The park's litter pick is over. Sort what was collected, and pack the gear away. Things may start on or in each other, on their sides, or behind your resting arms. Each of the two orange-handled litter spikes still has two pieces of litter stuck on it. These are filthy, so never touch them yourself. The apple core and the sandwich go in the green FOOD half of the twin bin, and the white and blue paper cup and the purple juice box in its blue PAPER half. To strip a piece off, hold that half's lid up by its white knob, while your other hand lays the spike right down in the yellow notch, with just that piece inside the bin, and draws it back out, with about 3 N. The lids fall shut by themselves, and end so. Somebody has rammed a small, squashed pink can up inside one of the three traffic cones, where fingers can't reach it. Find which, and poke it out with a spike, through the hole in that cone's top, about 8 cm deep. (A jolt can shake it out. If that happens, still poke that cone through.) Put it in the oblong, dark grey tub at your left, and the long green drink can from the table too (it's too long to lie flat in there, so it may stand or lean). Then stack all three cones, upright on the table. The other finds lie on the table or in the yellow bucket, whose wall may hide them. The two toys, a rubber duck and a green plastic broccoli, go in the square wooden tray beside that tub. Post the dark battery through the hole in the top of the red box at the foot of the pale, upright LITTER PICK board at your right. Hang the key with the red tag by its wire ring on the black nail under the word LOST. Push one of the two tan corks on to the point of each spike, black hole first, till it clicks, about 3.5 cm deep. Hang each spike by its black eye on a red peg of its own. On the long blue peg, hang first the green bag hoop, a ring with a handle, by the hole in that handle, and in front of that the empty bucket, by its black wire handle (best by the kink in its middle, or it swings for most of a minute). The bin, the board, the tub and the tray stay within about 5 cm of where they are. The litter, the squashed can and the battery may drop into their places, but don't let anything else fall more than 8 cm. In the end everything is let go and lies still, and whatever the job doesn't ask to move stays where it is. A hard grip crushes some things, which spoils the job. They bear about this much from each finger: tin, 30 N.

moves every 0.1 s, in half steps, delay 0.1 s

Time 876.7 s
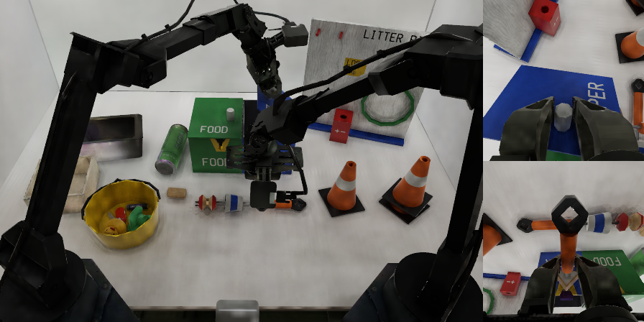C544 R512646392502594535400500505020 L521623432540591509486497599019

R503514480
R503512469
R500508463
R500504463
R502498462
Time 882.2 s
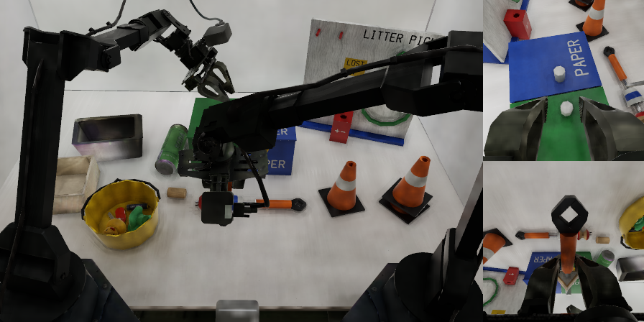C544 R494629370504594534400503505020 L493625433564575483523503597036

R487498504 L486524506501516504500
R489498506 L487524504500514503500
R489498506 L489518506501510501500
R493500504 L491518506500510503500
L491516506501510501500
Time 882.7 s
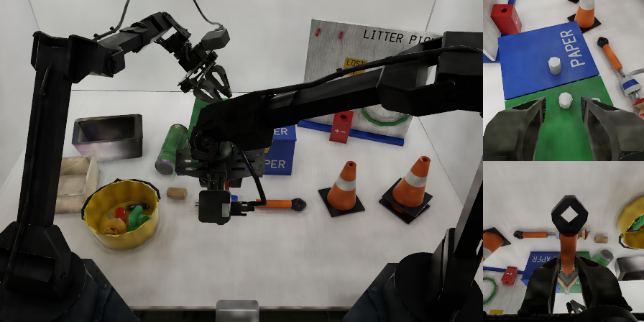C544 R492629371504594534400502504020 L490628433561576478531503595039

L491516506501510501500
L493516504500508503500
L493510504
L496510504
L499508504
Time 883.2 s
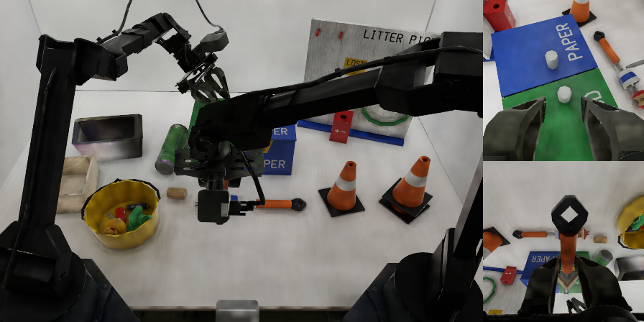C544 R492629371504594534400502504020 L489630434559577475535504594039

L499506504
L499506501
L500506503
L499506501
hold
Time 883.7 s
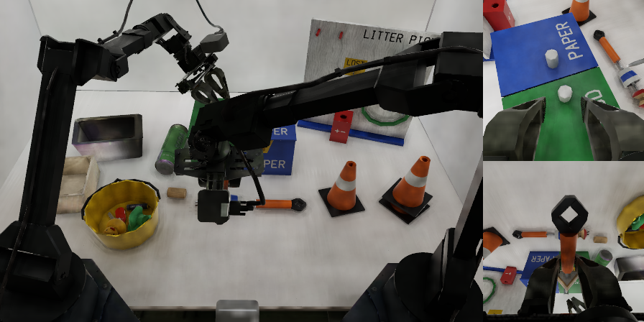C544 R492629371504594534400502504020 L489630434558577474536504593039

hold
hold
L516524496
L533542487
L538548482
L541542476
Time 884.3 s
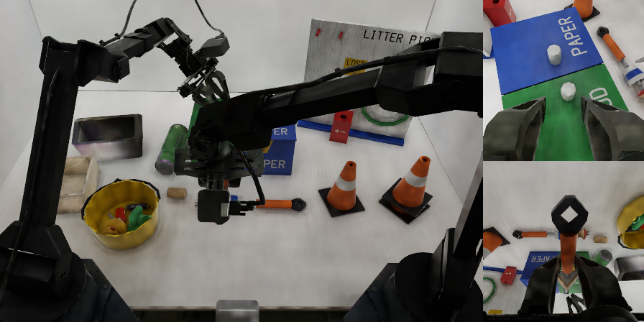C544 R492629371504594534400502504020 L490634434558578476535503594039

L531524480
L520514483
L513508487
L511506489
L510506490499500499494
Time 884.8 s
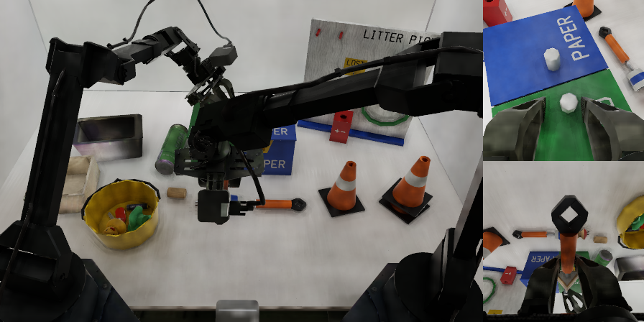C544 R492629371504594534400502504020 L494637433558578476536503593039

L510506490499500499494
L507502490497502500487
L506498494500502500487
L504498496500500500487
L501496501500500500487
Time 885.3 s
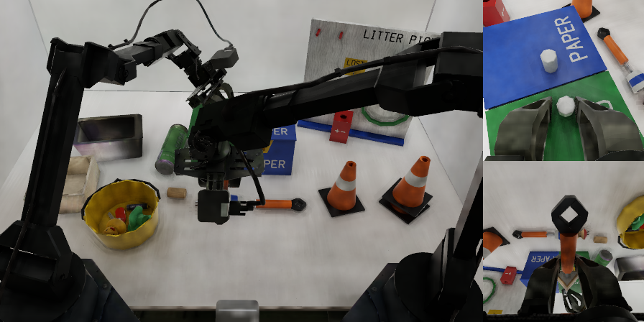C544 R492629371504594534400502504020 L494638432558577474536504593023

L501496501501500499488
L501498504501498499489
L501496504501498499494
L501496504501498499494
L501482504502500484494
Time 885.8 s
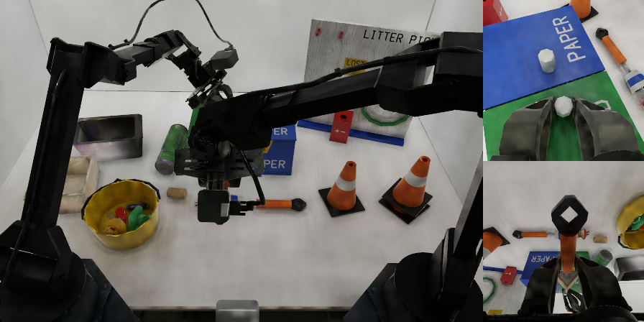C544 R492629371504594534400502504020 L494639431558577474536505593019

L497468506502498467504
L494454503499498456500
L491448503499498453500
L483448503499498453500
L482448504499498453500
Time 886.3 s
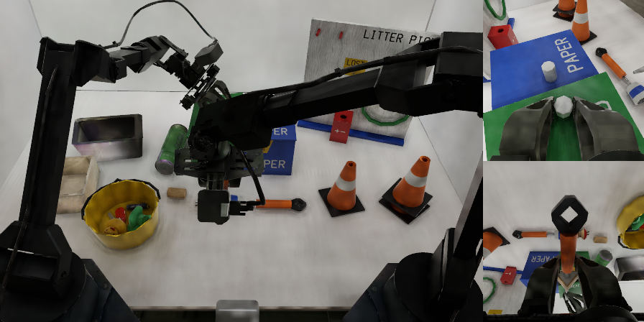C544 R492629371504594534400502504020 L493633431577558473536495593019

L477448506499498453500
L475452505499498453500
L472456505497496452500
L469458505497496452500
L466460505497498452500
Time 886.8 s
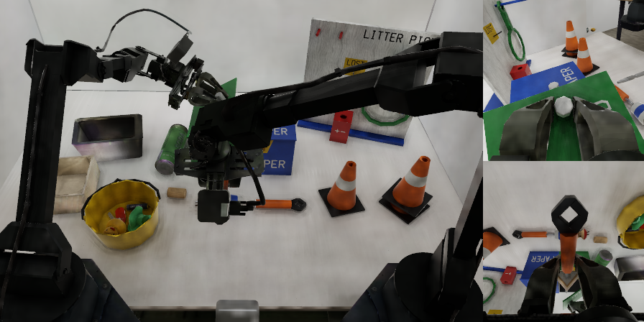C544 R492629371504594534400502504020 L489625431591533473533485593019

L463464505497498452500
L473474504499498467500
L484484504497498483500
L490490504499498493500
L491494506
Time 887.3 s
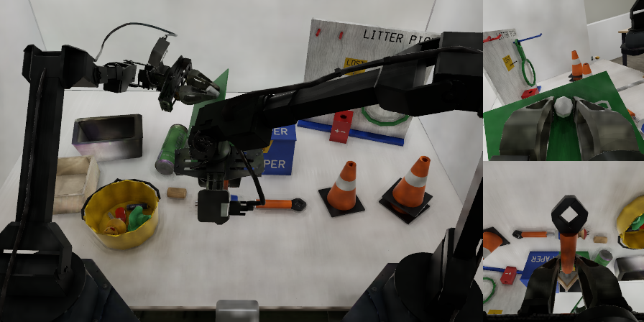C544 R492629371504594534400502504020 L485621431596511473529478593019

L493492507
L493492504
L494494506
L494494506
L494494506
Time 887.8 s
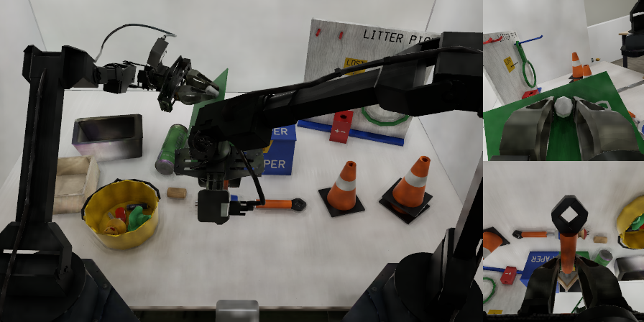C544 R492629371504594534400502504020 L485620431596509473528479594019

L496496504
R500500528 L497496503
R501500558499500501490 L497496503
R502498571 L496496504
R504498578 L496498504
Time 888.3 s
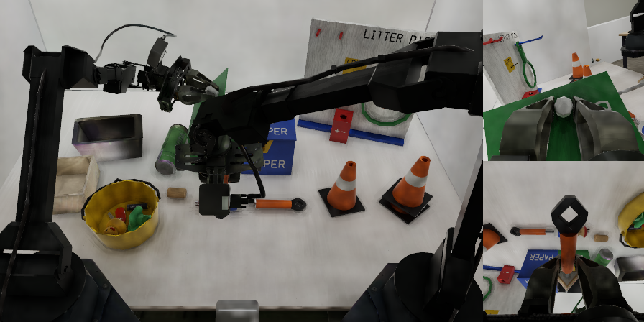C544 R492629378503594533400503503020 L485620432596509473528478594019

R501498581 L497496503
R501498572
R499496576
R499496579499502501490
R500494574
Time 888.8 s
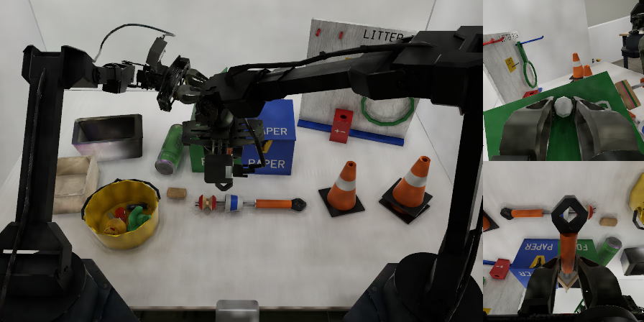C544 R492629392503594533400502503020 L485620432596509474528479594019

R495506575
R487518572
R476534549
R467544524
R470546507
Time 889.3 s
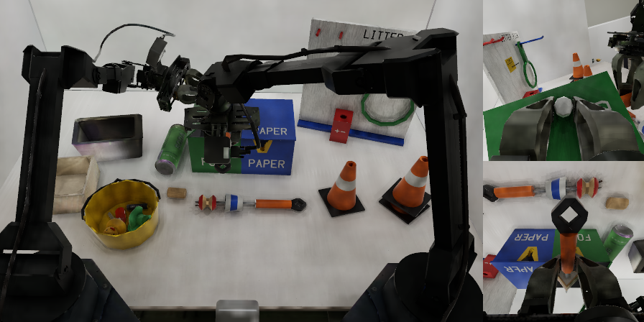C544 R491635406504595531400503504020 L485620432596509474528479594019

R473542501
R480536500
R484532498
R490530499
R494534497
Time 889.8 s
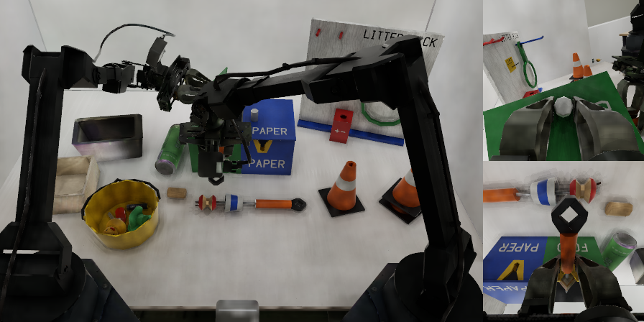C544 R487645407503595532400502504020 L485620432596509474528479594019

R496522496
R499510496
R500502494
R499500493
R500500480
R500500472
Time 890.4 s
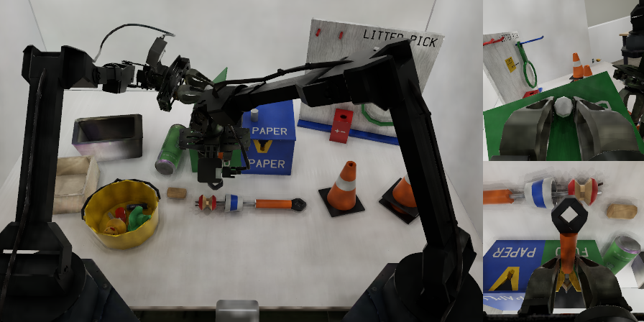C544 R487648408503595533400502504020 L485620432596509474528479594019

R499498462
R497496455
R497496452
R497496455
R497496455
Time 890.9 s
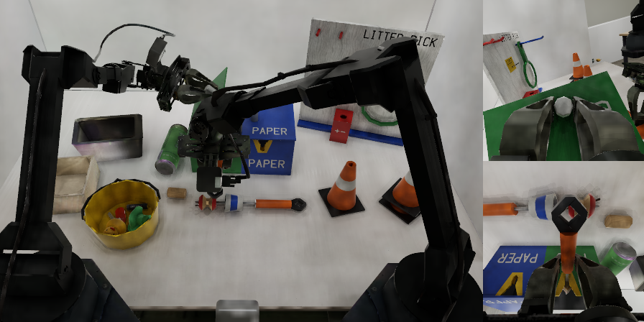C544 R487649401503594533400502504020 L485620432596509474528479594019

R497494455
R496492445
R499492436
R496488431
R496488428
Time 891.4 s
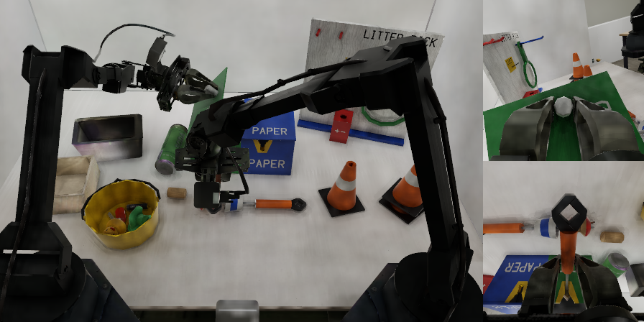C544 R487650392504595532400503504020 L485620432596509474528479594019

R496486434
R499488442
R497486452
R497486472
R497486477
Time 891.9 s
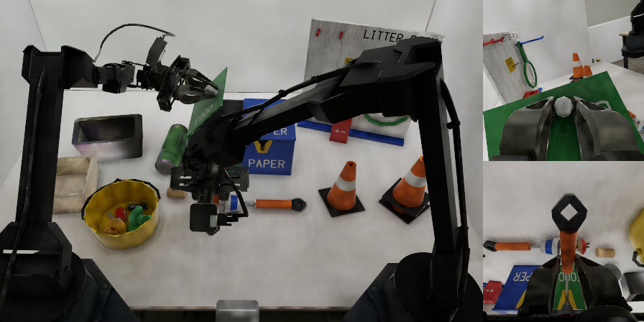C544 R486650380504595532400503504020 L485620432596509474528479594019

R500486477
R499486476
R499486479
R499488482
R500488483
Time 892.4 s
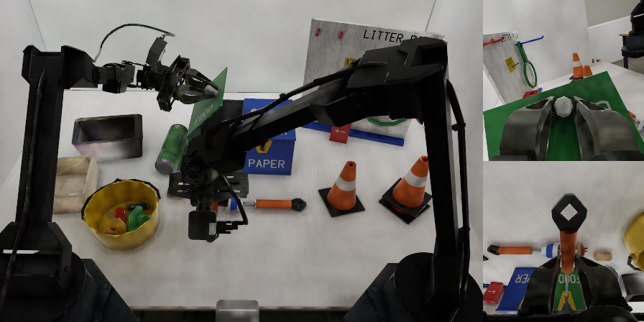C544 R486650376504595532400503504020 L485620432596509474528479594019

R499488484
R499488484
R499488487
R499488490
R499488493
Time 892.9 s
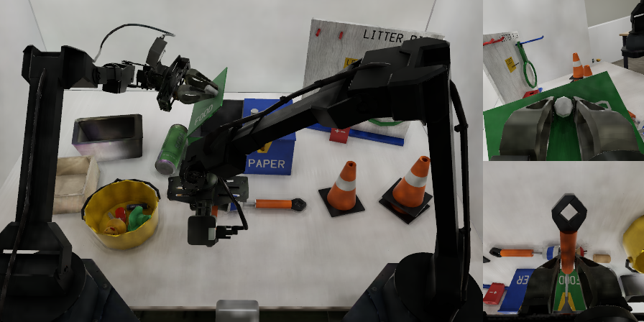C544 R486650373504595532400503504020 L485620432596509474528479594019

R500488494
R499488496
R500488497
R499488496
R500494497
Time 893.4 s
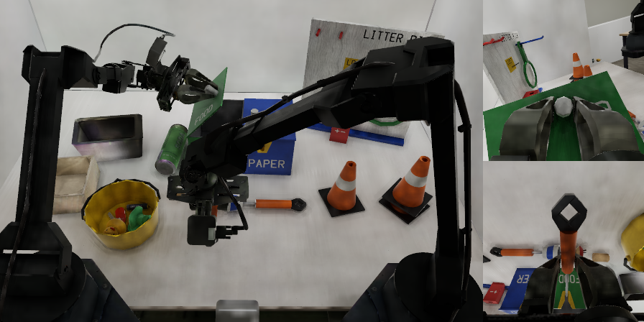C544 R486648373503595532400502504020 L485620432596509474528479594019

hold
hold
hold
R521480493493504499490 L507508499500500511500
R544460485486510497490 L514514500500500520500
R555444482483514497490 L520520497501500527500
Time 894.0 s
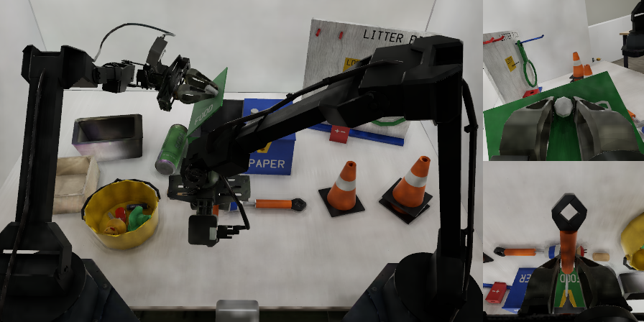C544 R487646371504595530400502505020 L485620432596511474528479594019

R545462492486512497490 L518516496501502521500
R545462489484512498490 L520516494503502523500
R552458485480514500490 L523522494501502524500
R560448483477516500490 L525524495501502530500
R545464489483512500490 L520520494501502521500
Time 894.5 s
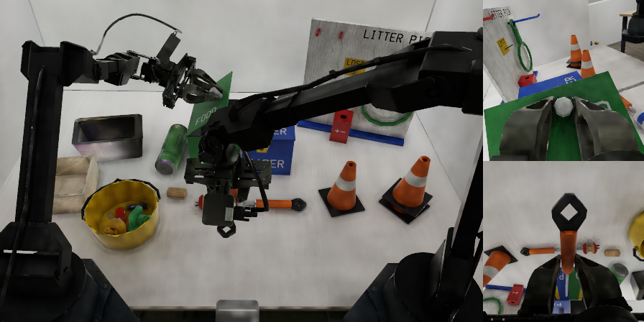C544 R498635368507598518401504513020 L487623432593527475530484594019

R544466488482512501490 L520522494501502524500
R548460483479514504490 L523524494501504527500
R558450479475518505490 L523526494503504531500
R544468488482514504490 L518522493501504521500
R541468488482514507490 L517524494501504524500
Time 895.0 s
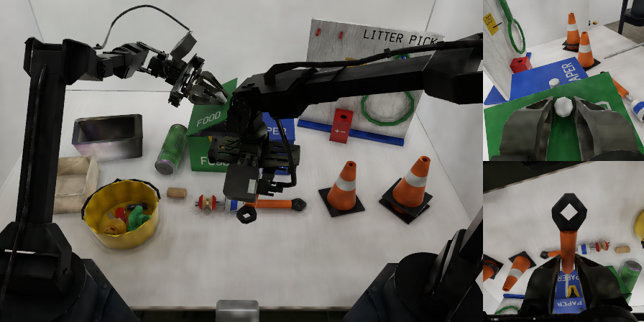C544 R509625365505600504403504522020 L490626432587542475533489594019

R547462482477514508490 L517528494501504530500
R551454481474516511490 L520532494503502531500
R555454479474518514490 L520534492501504533500
R555452479474520517490 L517536494501504535500
R548460481477518517490 L517534494501504533500
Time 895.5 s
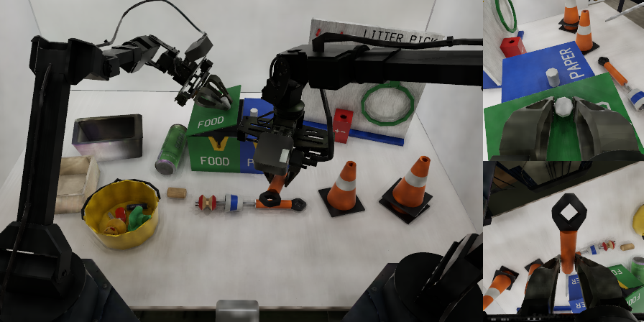C544 R519615361495599489405499532020 L492631432578558475534495594019

R547458482479520518490 L514536494503504534500
R548454478477520522490 L514540494503504537500
R540462483480518520490 L513534493503504531500
R543462486483522523490 L511524494503504520500
R545458483484524527490 L510516493501504510500
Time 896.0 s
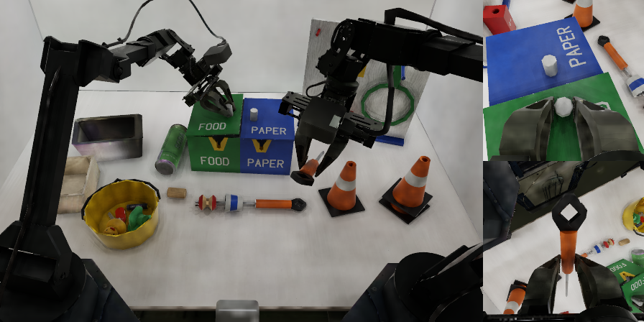C544 R531604357478595479411490545020 L493636432564573475535502594019

R534468489487520521490 L509512494500504506500
R530470496487524521490 L510512493500504506517
R533468499486526525490 L507512493500504506517
R535468507488530528490 L490492499500504506511
R530476513491528525490 L470470504499504504500
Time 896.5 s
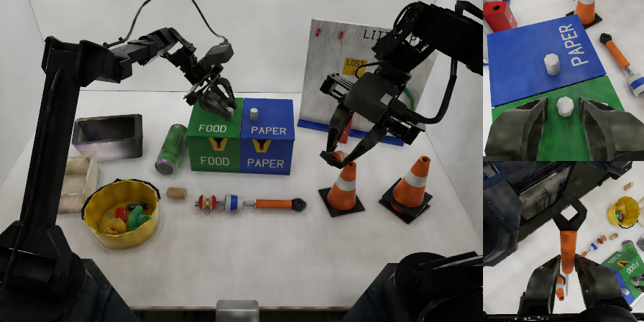C544 R540596354459589480423478560020 L493636433562574476534502594034

R520484514493522521490 L460456508
R514488514501522518490 L465472510
R511492514511522514490 L474490508
R508494517494516514490 L487500501
R506496517473508515490 L493504499
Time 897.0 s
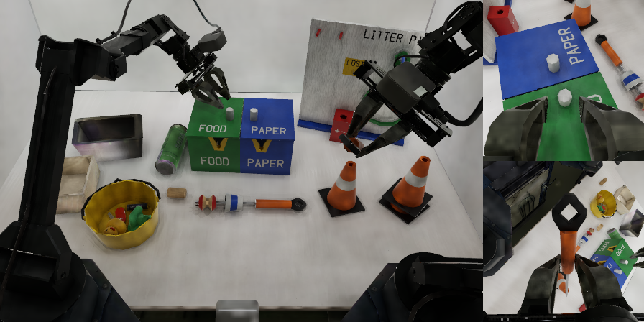C544 R546591356445583492438466571020 L490630434562575475535502594035

R511494523470518518490 L493506499
R517488534480532520490 L494506497
R521484544486542523490 L493506499
R521486547484542524490 L496504499
R521490552481540527490 L496504499
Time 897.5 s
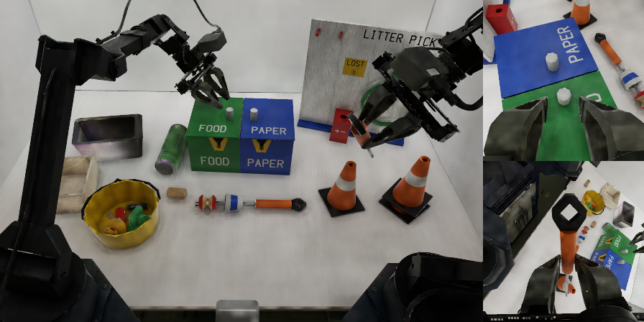C544 R549590359435575492455469584020 L489630434561575475536502593035

R521494555479538530490 L497502500
R521496564476536532490 L497504500
R521498569473532535490 L497504500
R521498575474530537490
R525494579476528538490
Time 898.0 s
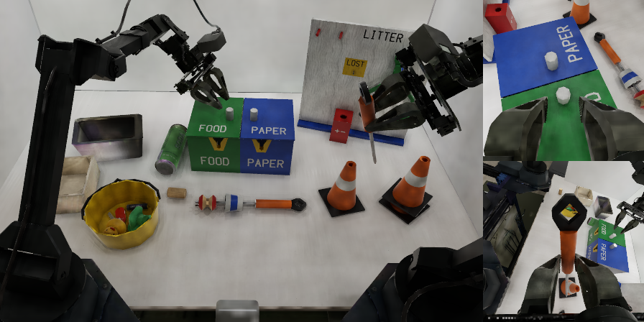C544 R554590370419558501486479597020 L489630434561575475536503593035

R526494584476528538490
R528496585476526538490
R519498562484518527490
R519496557489514525490
R519496554490514524490
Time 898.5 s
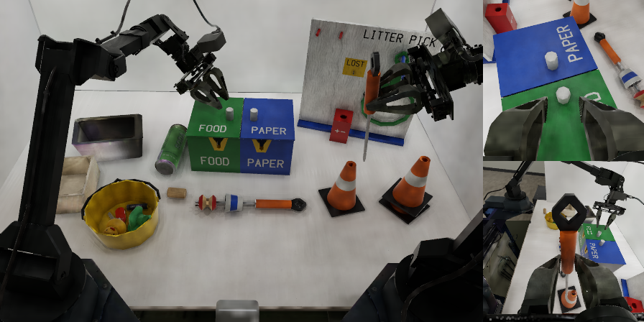C544 R557590382409541507503491600020 L489630434561575475536503593035

R522496557490516524490
R521498550490514521490
R515498535494510514490
R513506527494506511490
R513510524496506510490
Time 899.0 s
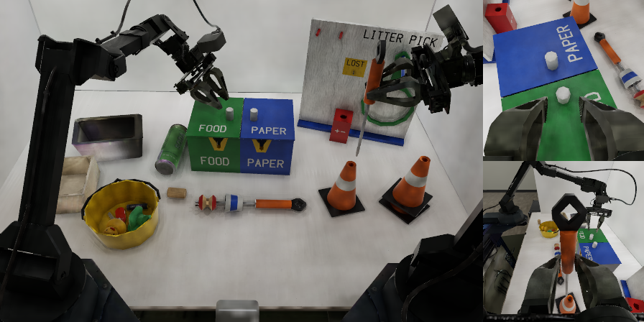C544 R559590389406532510510498599020 L489630434561575475536503593035

R513514524497506508490
R514512523499506507490
R513512521499506507490
R513512521499506507490
R511512520500506508490
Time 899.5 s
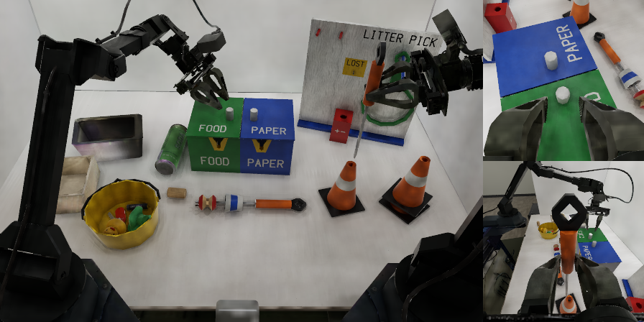C544 R560592390405530511511500599020 L489630434561575475536503593035

R511512520500504508490
R511508517499504507490
R508506514497504506490
R508502514500504506490
R510502513500504506490
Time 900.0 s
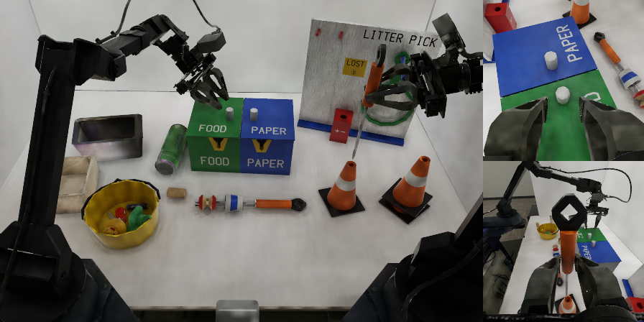C544 R560594391405528511512501599020 L489630434561575475536503593035

R508504511
R508504511
R508500511
R504500507
hold
hold
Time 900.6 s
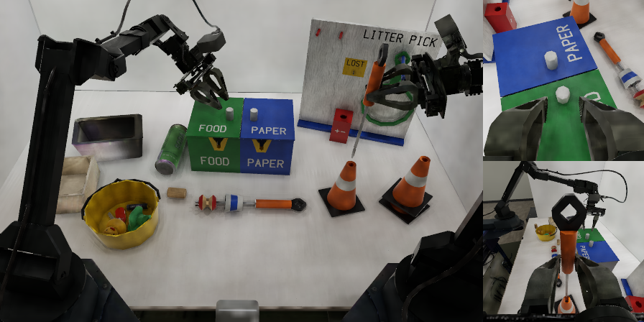C544 R561594393404526513514501599020 L488630434561575475536503593035

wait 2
R503504500501502499490
R501510499500506497490
R501516499499508499490
R500518494499508499490
R497520494
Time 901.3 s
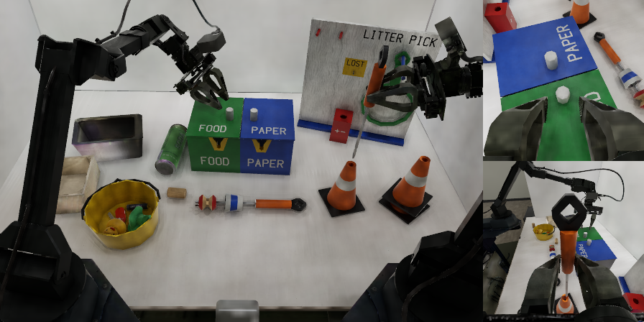C544 R562596393405527516516501599020 L488630434561575475536503593035

R497522494
R496526493
R497530494
R497542494
R497554494
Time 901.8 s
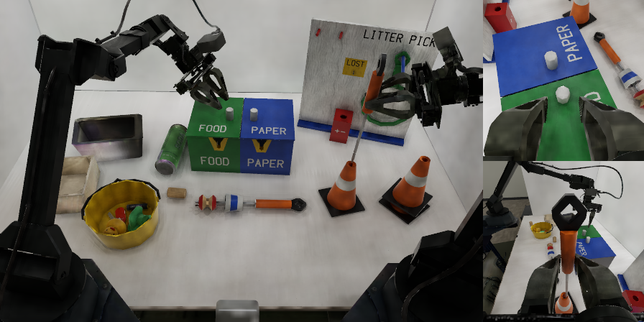C544 R562600394405527518518499598020 L488630434561575475536503593035

R496562493
R497562491
R496544490
R497540491
R496538490
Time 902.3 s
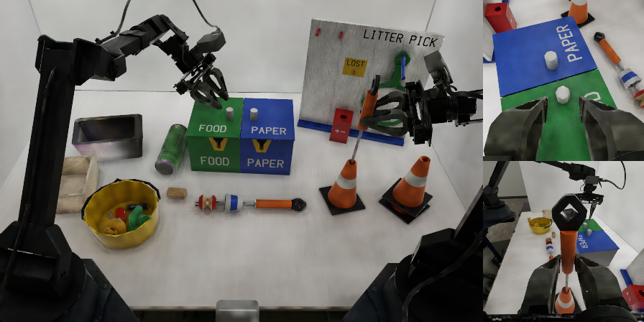C544 R562610394405527518518499598020 L488630434561575475536503593035

R496538490
R496528490
R496524490
R496524490
R496522490
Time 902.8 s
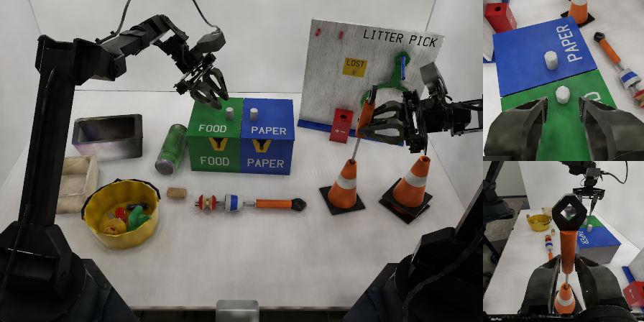C544 R562615394405527518519499598020 L488630434561575475536503593035

R496520490
R494520489
R494520489
R494518489
R496516490
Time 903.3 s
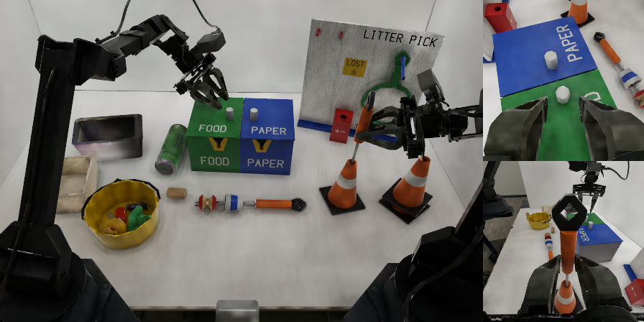C544 R562619394405527518519499598020 L488630434561575475536503593035

R494510489
R494506489
R494506489
R496506490
R496506490
R496504490
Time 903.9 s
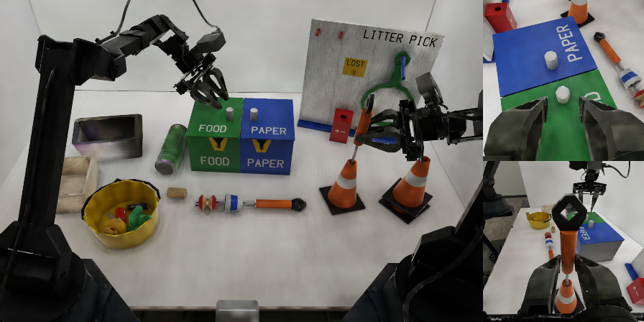C544 R562620394405527518519500598020 L488630434561575475536503593035

R497502494
hold
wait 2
R499474499 L492482486504498516500
R500446500 L480466472508492531500
R500424500 L479446459511490540500
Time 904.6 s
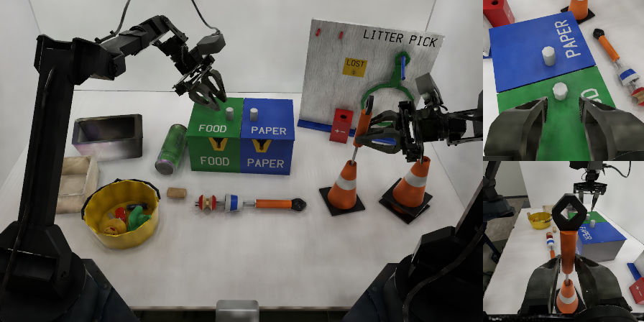C544 R561617392405527517519502598020 L486630432555580476533506594035

R500416503 L482444453514492543500
R503416506 L475456440514494543500
R503418506 L465466433512492541500
R503438506 L472474449511494528500
R500436508 L469484446510496527516
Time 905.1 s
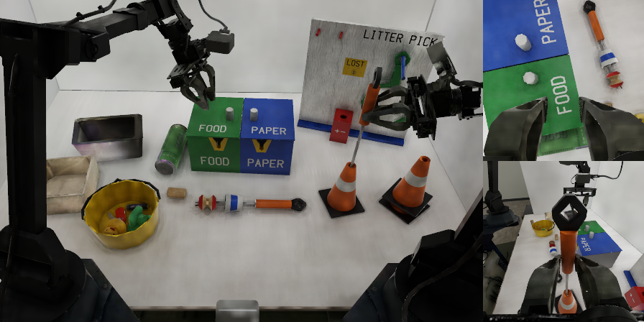C544 R561604392405527517518502598020 L481622422532594485525506596035

R500426511 L464494438508494531516
R499426510 L468496442508494528510
R491446511497498486490 L469506440510494530500
R483464514489494474490 L465520436511492537500
R484476513493494476490 L475518455508496528500
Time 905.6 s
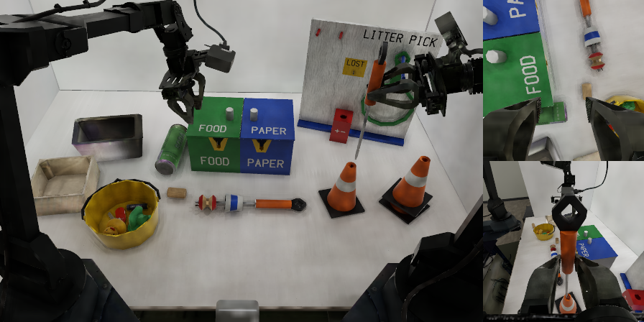C544 R561592393407534515518507598020 L472622408508599493517506598051

R483482514494496477490 L483534463507496524500
R484484515493498476490 L479554465506494523500
R480482517492498472490 L476568462507492524500
R484484513497498480490 L487546473506496517500
R484482515499500482490 L490550482504498516500
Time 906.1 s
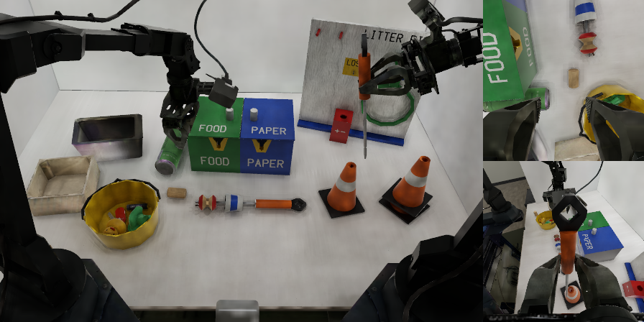C544 R557591394413548509517513598020 L468631401493600496512504599051

R483480517496502479490 L489562483504498518500
R477478517495502475490 L489582480504498521500
R480480514499500482490 L493566482501500516500
R482480515500502480490 L492568483500500514500
R481480518497508477490 L487576482501500516500
